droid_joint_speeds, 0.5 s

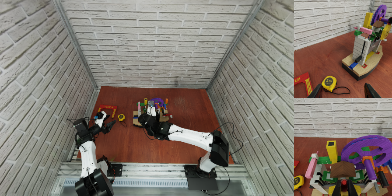R joints 65 96 76 -16 56 31, 314 29 254, 94 6 -35, 6 -100 0, 10. L joints 32 52 29 -13 69 34, 267 286 208, 74 -63 -22, -65 -76 2, 61. Camera -107 56 915, 62 -1 -79, 1 -100 2

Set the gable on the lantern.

[-0.01, 0.01, 0.02, 0.00, -0.01, -0.01, 1.00, 0.00, 0.00, 0.00, 0.00, 0.00, 0.00, 0.35]
